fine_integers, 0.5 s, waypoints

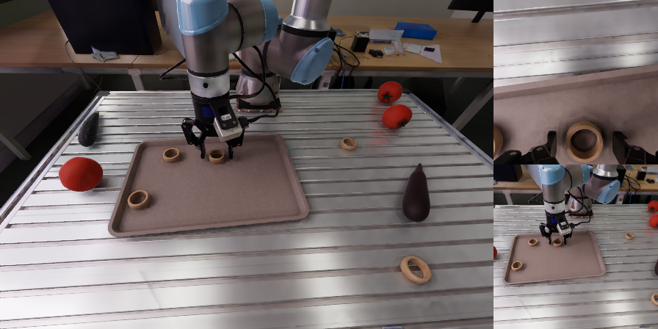R 295 -131 -3, 0 1 -100, 9 100 1, 65. Camera 690 -90 369, -69 6 -72, 6 100 3
29451,-13052,-341,1347,31369,105,6463

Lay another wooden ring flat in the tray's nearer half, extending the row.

29066,-9156,3203,1344,31356,70,6429
